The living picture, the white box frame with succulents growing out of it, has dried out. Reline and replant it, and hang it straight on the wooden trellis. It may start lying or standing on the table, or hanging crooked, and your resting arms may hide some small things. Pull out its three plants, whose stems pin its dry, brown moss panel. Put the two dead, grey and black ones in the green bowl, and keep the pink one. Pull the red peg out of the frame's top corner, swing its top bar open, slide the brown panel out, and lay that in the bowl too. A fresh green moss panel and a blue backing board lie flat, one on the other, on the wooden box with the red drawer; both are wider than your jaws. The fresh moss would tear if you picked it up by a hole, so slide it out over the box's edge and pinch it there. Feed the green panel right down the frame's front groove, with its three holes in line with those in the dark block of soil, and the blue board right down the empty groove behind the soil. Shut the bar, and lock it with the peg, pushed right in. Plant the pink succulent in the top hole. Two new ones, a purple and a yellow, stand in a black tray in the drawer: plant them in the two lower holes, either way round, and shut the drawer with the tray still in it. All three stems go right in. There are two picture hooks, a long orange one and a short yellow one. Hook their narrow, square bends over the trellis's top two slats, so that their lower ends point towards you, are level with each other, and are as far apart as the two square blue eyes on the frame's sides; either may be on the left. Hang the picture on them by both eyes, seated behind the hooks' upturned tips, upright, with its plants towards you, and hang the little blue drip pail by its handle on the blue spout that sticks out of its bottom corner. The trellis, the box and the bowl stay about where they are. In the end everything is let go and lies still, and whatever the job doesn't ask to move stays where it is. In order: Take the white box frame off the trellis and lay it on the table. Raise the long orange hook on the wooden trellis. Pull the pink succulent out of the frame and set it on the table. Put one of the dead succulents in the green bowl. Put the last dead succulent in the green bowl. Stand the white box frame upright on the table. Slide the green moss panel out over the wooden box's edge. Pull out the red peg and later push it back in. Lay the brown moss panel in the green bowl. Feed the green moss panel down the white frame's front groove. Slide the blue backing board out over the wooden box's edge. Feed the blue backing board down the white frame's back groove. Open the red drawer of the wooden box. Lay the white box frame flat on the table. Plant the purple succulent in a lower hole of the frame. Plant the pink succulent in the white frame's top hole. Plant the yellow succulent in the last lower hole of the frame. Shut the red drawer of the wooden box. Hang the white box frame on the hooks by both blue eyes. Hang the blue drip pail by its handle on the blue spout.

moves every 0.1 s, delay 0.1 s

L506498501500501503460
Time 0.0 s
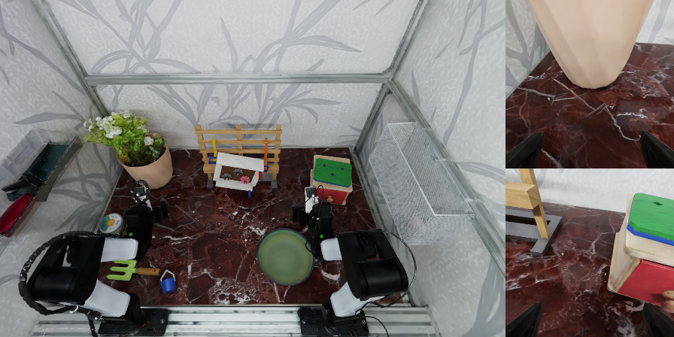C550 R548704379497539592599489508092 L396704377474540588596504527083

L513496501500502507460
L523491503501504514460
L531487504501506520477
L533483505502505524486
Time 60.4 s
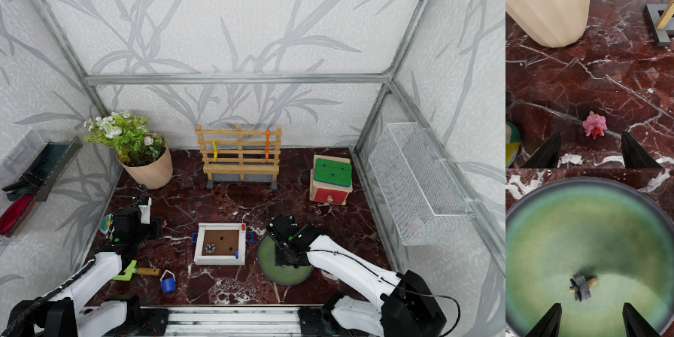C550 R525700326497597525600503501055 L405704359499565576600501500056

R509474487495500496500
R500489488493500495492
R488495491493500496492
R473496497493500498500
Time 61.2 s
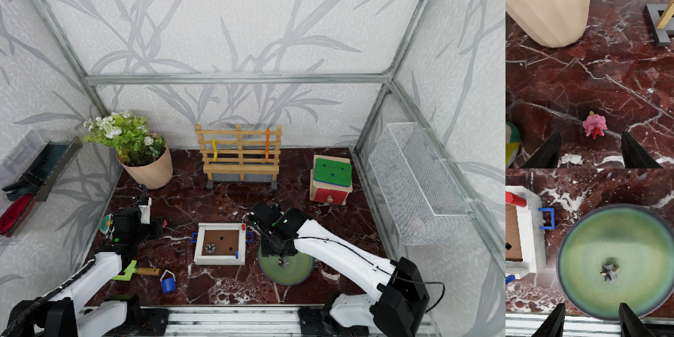C550 R511690328497598521600503503048 L405704359499565576600501500056

R471499499493503499500
R461498500493501499500
R470501499494501499500
R472503498494502499500
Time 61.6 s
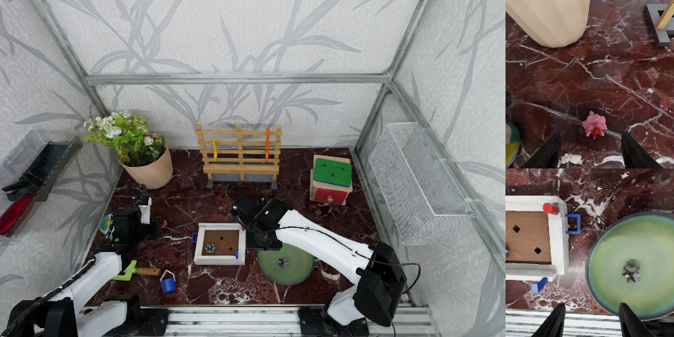C550 R499688330495598518600505502048 L405704359499565576600501500056

R471503498493502499500
R461502501493501499500
R470505499493501499500
R472508497493501498500
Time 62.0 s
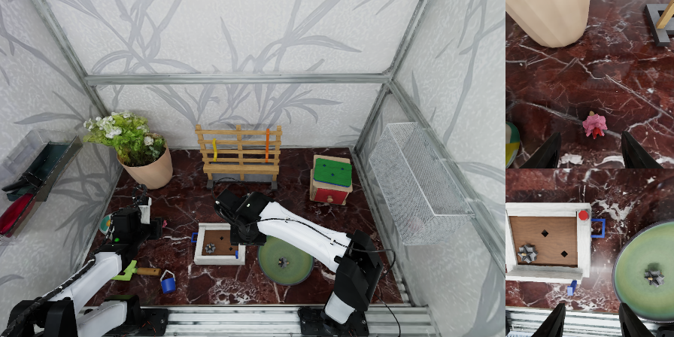C550 R487686333493598516600507502048 L405704359499565576600501500056

R471510497493501498500
R461510500493501499500
R470512498493501498500
R473517497493501497500
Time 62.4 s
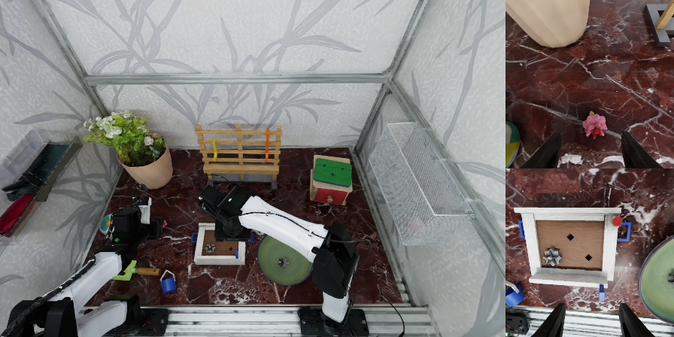C550 R476686335491599513600509502048 L405704359499565576600501500056

R472521497493501497500
R465523499493500498500
R473522497493500498500
R480526495493501497500
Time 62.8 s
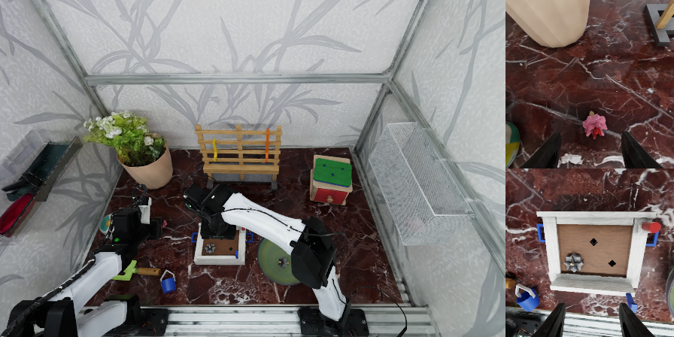C550 R466689337489599511599510502048 L405704359499565576600501500056

R485527495494501497500
R484528495495501497500
R485528495495500498500
R487526496496500498500
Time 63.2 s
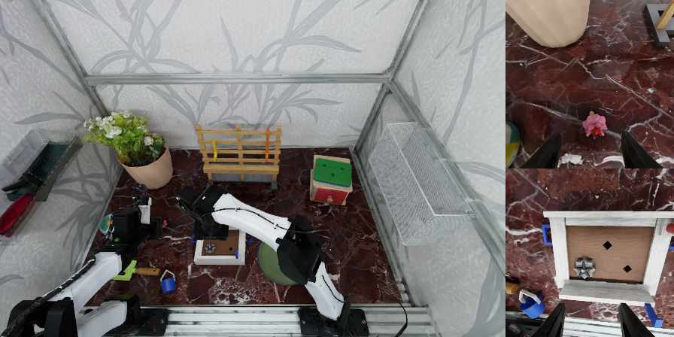C550 R462695337491599508600509501048 L405704359499565576600501500056

R489523496496500499500
R491520497497500499500
R492520496497500499500
R493520495497500498500
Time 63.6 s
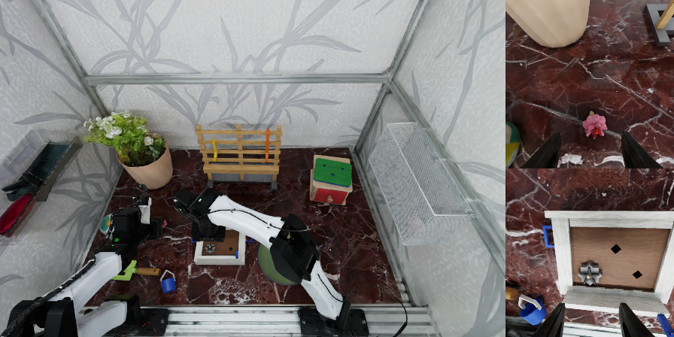C550 R460697338490599508599510501048 L405704359499565576600501500056

R493521495496500498500
R494522495496500498500
R494521495496500498500
R495518495497501498500
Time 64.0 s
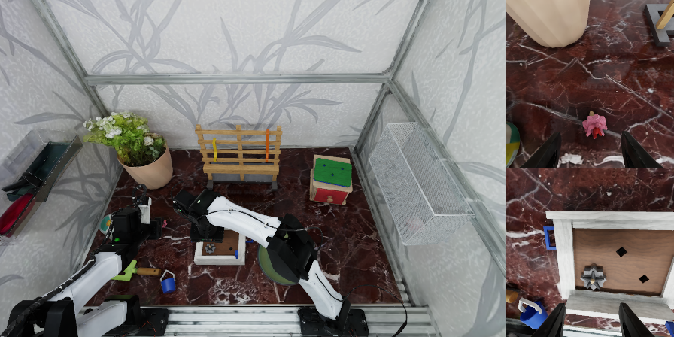C550 R458700338489599507599511501048 L405704359499565576600501500056

R497516495497501498500
R498515494497500497500
R498515494497500497500
R499515494497500497500
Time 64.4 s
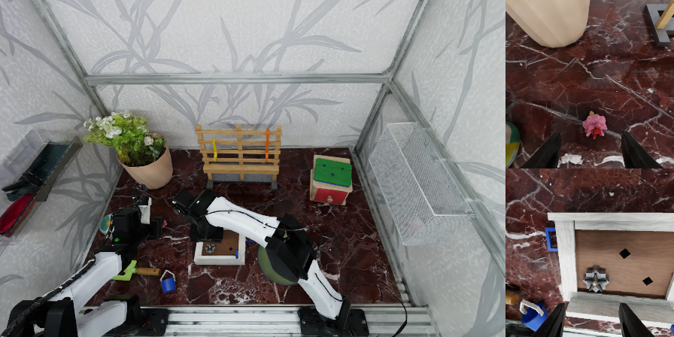C550 R458700338489599507599511501048 L405704359499565576600501500056

R499514494497500497500
R500513495497500497500
R500508496
R501503498
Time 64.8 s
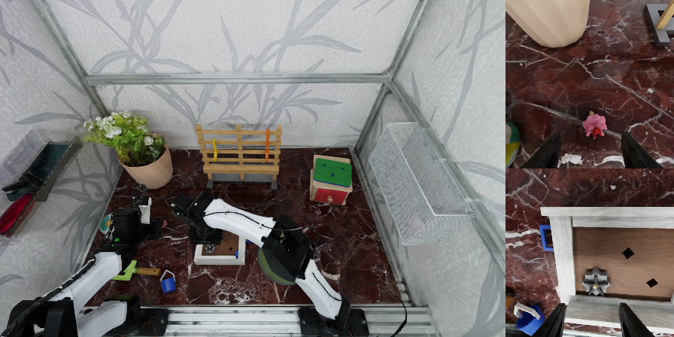C550 R457704337491600505600509501048 L405704359499565576600501500056

hold
R501498500
R501498500
R501498500
hold
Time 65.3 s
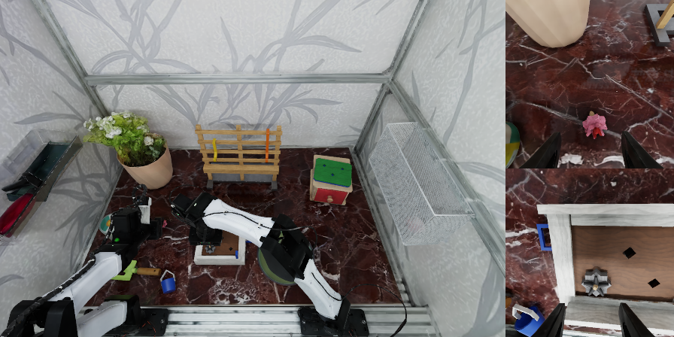C550 R457704337491600504600509500048 L405704359499565576600501500056

hold
hold
hold
hold
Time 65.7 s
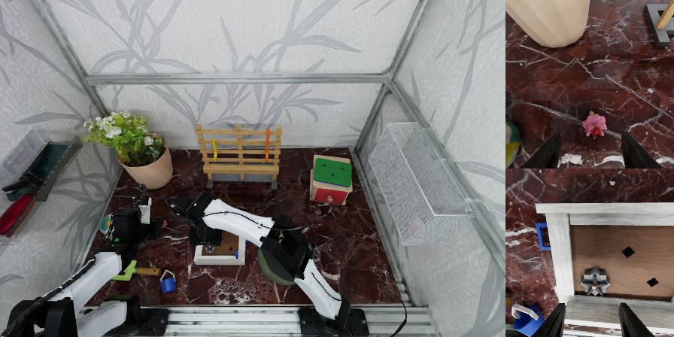C550 R457704337492600504600508500048 L405704359499565576600501500056

R500508499
R501515498
R501518498
R502519498
R499515499
R498514499
